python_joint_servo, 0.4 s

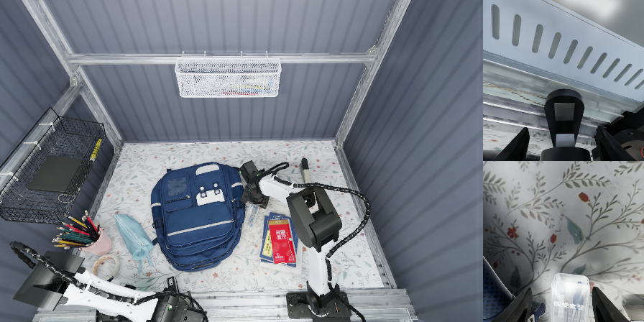R joints 28 115 76 -37 4 46, 375 -112 32, 25 6 -97, -29 -95 -14, 57. L joints -103 77 34 -53 -9 55, -6 148 22, 18 8 -98, -37 93 1, 66. Camera -114 -67 903, 63 0 -78, -1 -100 -1
right.servo_j([0.490, 1.998, 1.330, -0.646, 0.074, 0.801])
right.gripper.move(0.057)
left.servo_j([-1.802, 1.347, 0.590, -0.930, -0.157, 0.957])
left.gripper.move(0.066)

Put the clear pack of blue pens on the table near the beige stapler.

right.servo_j([0.491, 2.022, 1.300, -0.638, 0.065, 0.796])
right.gripper.move(0.056)
left.servo_j([-1.810, 1.351, 0.578, -0.915, -0.161, 0.947])
